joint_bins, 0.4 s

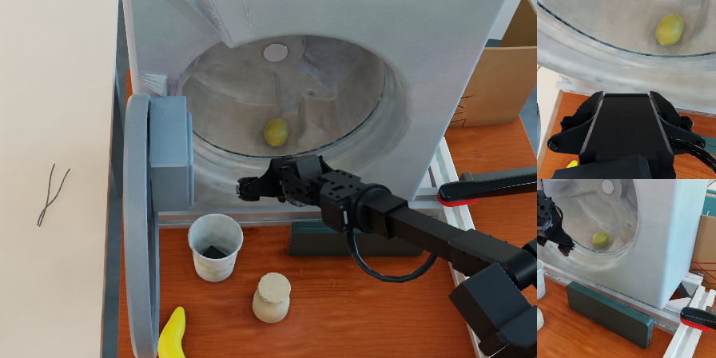R joints 29 -6 42 5 14 14, 287 162 133, 54 33 -78, 23 -94 -24, 50. Camera -207 247 842, 58 -10 -81, -6 -99 9

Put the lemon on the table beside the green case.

127 146 86 62 171 206 227
